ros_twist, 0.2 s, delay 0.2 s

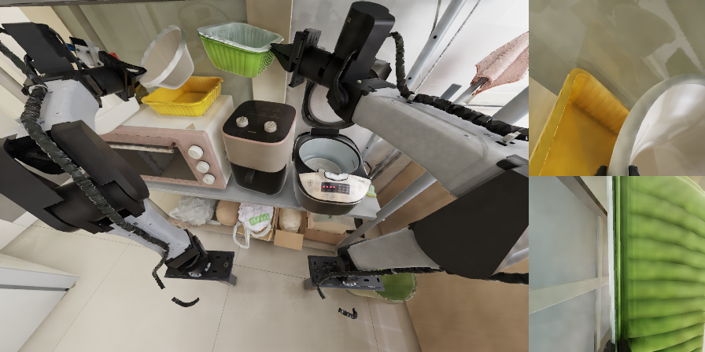R 384 2 484, 55 81 19, 5 20 -98, 4. L 430 405 426, 96 -25 -10, -8 -62 78, 14. Camera -81 1 557, 64 5 -76, 5 -100 -3

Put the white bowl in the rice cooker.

right_twist: {linear: {x: 0.000, y: 0.000, z: 0.000}, angular: {x: 0.00, y: 0.00, z: 0.00}}
right_gripper: {position: 0.000}
left_twist: {linear: {x: -0.124, y: 0.010, z: -0.006}, angular: {x: 0.08, y: 0.08, z: 0.17}}
left_gripper: {position: 0.000}
